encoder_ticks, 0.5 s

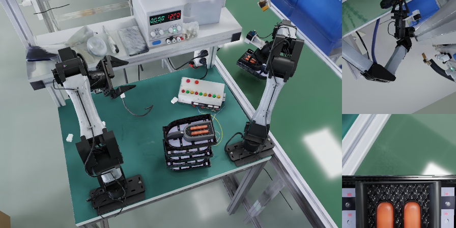R joints -40 114 90 -55 -31 -69, 379 -482 104, 46 29 -84, 53 -85 0, 60. L joints 4 74 87 -85 71 -79, 224 137 364, 17 -93 -31, 88 1 47, 79. Camera -425 224 1031, 55 -20 -81, -34 -94 0
1595,3342,3077,1424,1695,1267,60,2098,2891,3036,1077,2860,1151,79

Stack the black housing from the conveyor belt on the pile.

1586,3183,2953,1373,1696,1187,19,2098,2891,3036,1077,2860,1151,79
